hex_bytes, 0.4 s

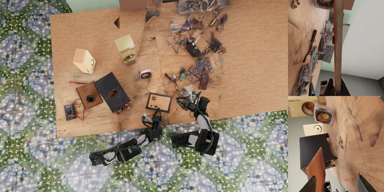R 258 1204 201, -80 35 49, 28 94 -22, 57. L 111 1183 129, 16 2 99, -22 -97 6, 7. Camera 1307, 0 98 19, 100 0 0

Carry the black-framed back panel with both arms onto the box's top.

7CB81080C83B7F47EF59C80180E8167EA80080BFFF
